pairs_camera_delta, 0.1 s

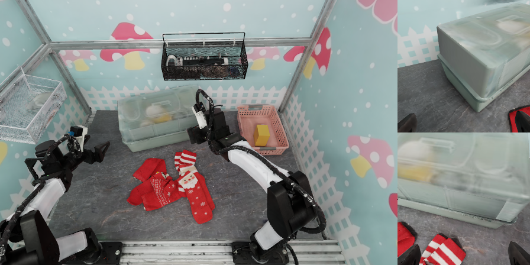R -6 -23 842, -44 -25 86, 86 -40 32, 84. L -414 36 825, 35 -52 78, 93 28 -24, 94. Camera 881, 0 -62 -78

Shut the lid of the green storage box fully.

R: position x=+27 y=-5 z=-47 rotation rx=+7.7 ry=-3.4 rz=+2.8 grip=+10 | L: position x=+0 y=+0 z=+0 rotation rx=-0.1 ry=-0.1 rz=+0.0 grip=+1
